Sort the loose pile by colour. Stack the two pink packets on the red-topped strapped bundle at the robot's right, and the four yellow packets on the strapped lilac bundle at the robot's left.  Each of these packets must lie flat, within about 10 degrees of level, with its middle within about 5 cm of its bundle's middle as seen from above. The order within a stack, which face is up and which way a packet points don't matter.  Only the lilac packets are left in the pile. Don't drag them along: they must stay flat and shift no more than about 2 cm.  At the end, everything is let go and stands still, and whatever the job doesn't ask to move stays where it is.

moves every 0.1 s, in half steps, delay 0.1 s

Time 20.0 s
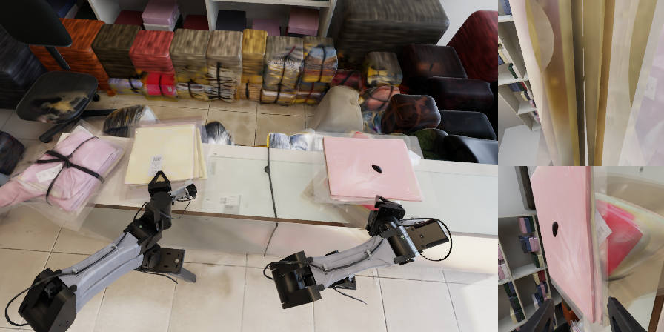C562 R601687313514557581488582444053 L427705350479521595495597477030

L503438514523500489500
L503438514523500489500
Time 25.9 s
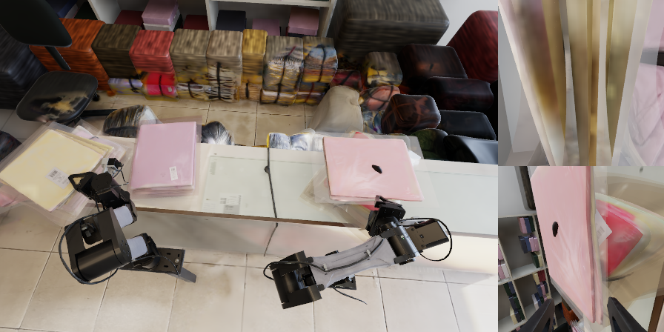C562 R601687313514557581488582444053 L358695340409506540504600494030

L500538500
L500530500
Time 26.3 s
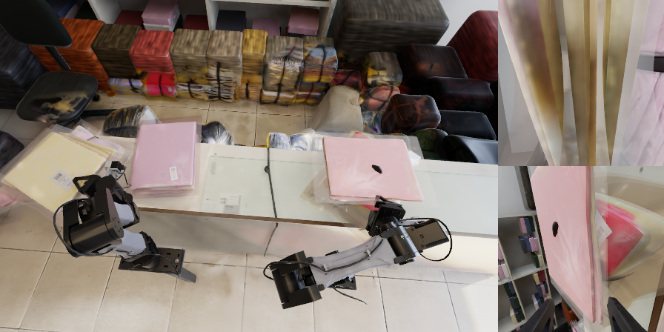C562 R601687313514557581488582444053 L358701341409505540504600495030

L502534494
L502528494
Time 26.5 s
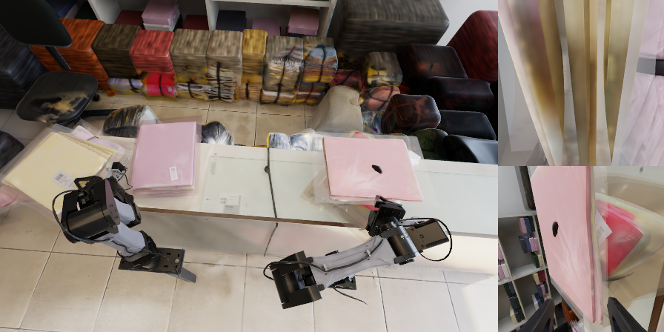C562 R601687313514557581488582444053 L357703341409504540503600496030

L504526494
L502512494494500490518
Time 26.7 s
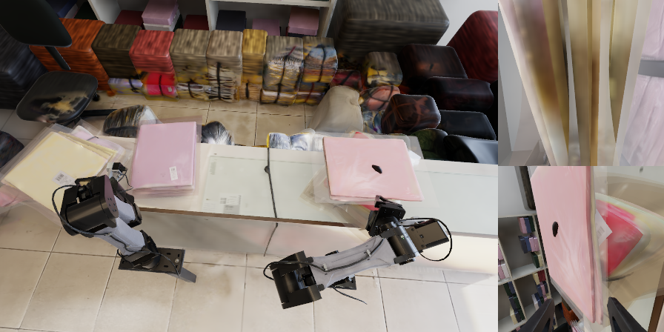C562 R601687313514557581488582444053 L357703341409504540503600497029

L500500494489500483518
L496498496480500467525
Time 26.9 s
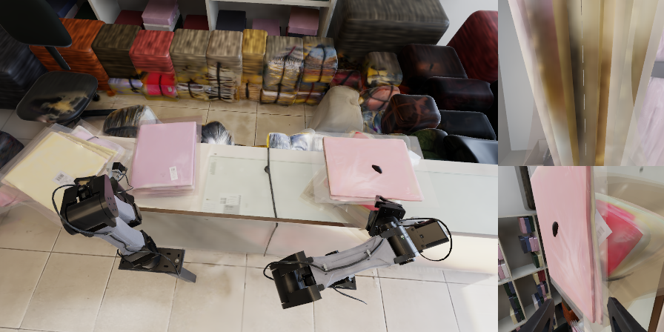C562 R601687313514557581488582444053 L357702341409503540502600499041

L490514500468502454515
L492554504453504442518
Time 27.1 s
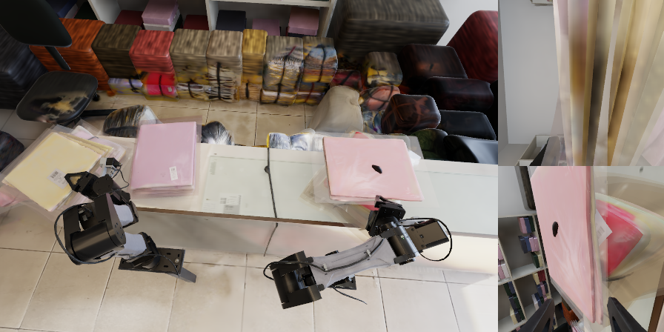C562 R601687313514557581488582444053 L356692340408500539502600507057

L496590502441506433511
L519602489443506437505
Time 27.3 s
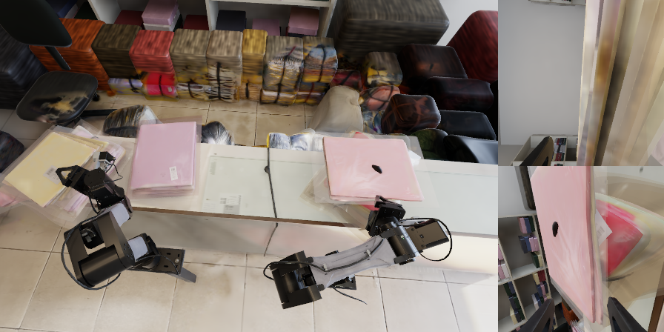C562 R601687313514557581488582444053 L355689342408503540506600507066

L543594476451504444500
L566586461460504458500
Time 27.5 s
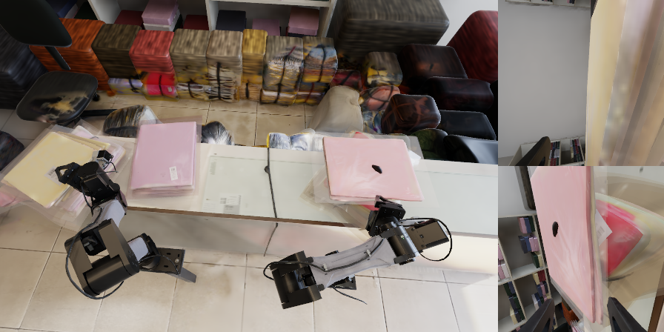C562 R601687313514557581488582444053 L354691342410519540520598497072

L580580454464502470500
L584566450469500477500
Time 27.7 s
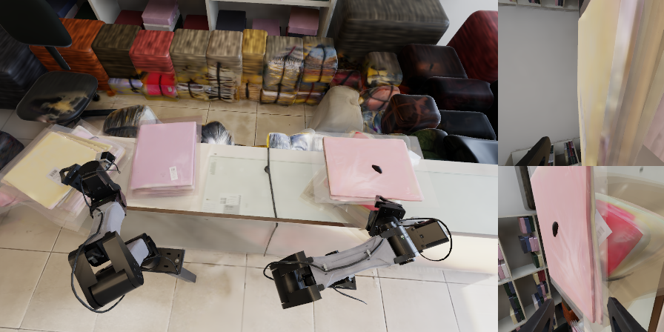C562 R601687313514557581488582444053 L359693342413526542526596494072

L577564440467494482500
L567550431463490484500
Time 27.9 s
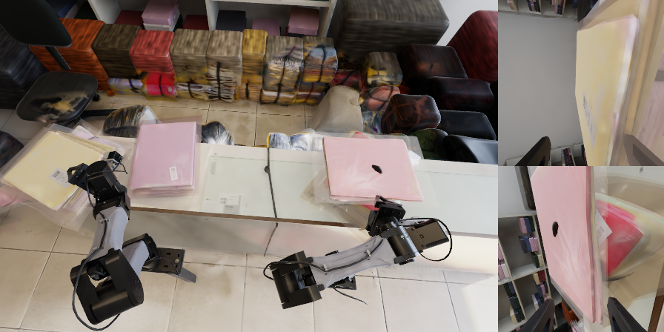C562 R601687313514557581488582444053 L366690342415526546528596496072

L560542425457488484500
L539544430455486488500
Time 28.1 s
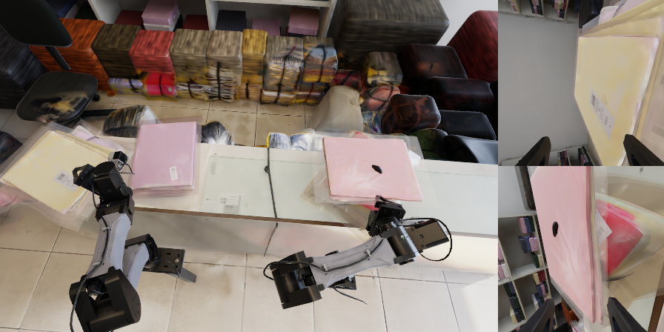C562 R601687313514557581488582444053 L371689341416527548530596498072

L517546439458486492500
L501564444454486494500
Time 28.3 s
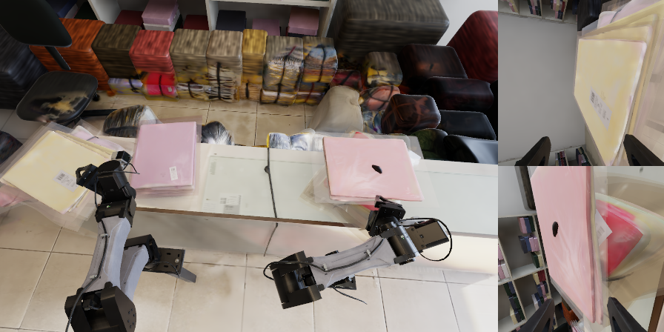C562 R601687313514557581488582444053 L375687339417528548531595499072

L502566452456490494500
L502558458458492494500
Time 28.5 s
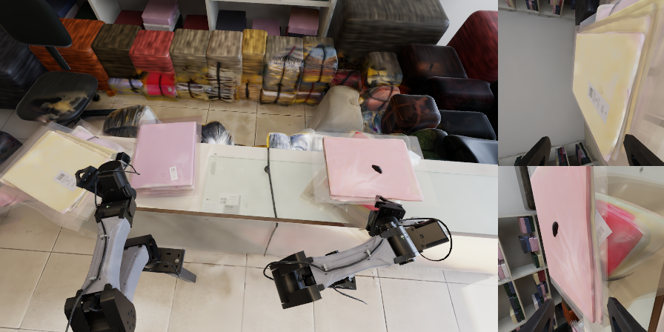C562 R601687313514557581488582444053 L374688338416530545532595497072

L502554462460492496500
L502548466464494496500
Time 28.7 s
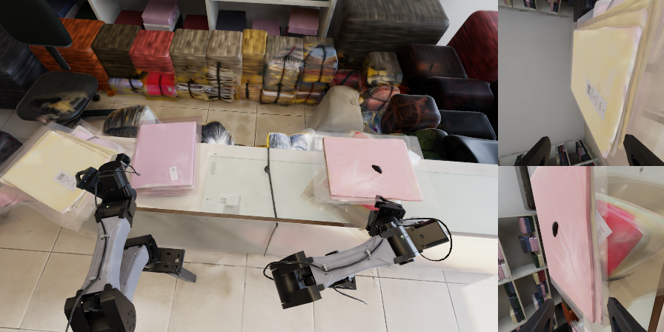C562 R601687313514557581488582444053 L374689336415531543532595496072

L505542470468496496500
L503538474472498495500
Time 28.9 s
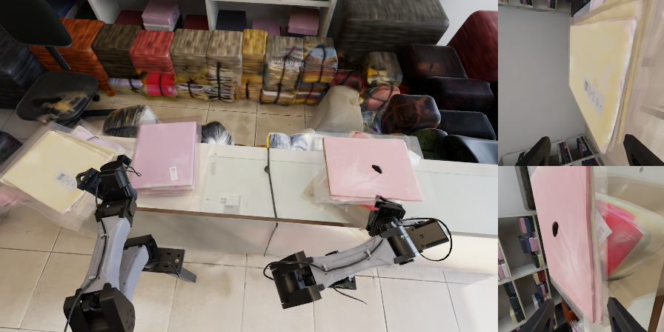C562 R601687313514557581488582444053 L374690335415533541533594493072

L503532478476500497500
L503526482480500497500
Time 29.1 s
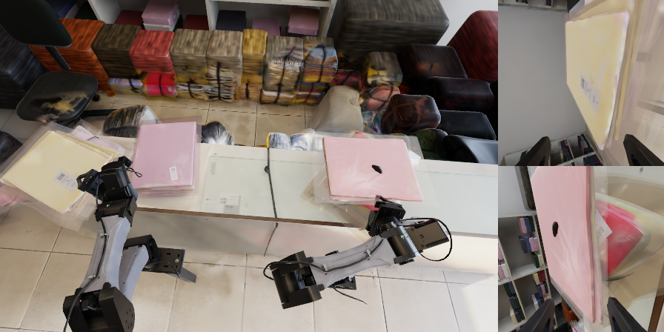C562 R601687313514557581488582444053 L374691334415534539533594490072

L503522486484500497500
L502516490488500499500
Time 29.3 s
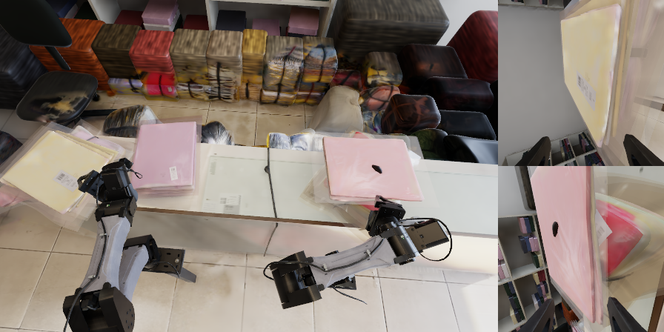C562 R601687313514557581488582444053 L374693333415536538534593486072

L502510496494502498500
L502504498
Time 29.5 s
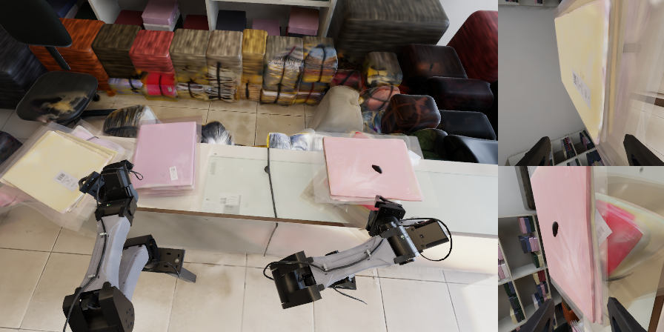C562 R601687313514557581488582444053 L375694332415538537534592483072

hold
hold
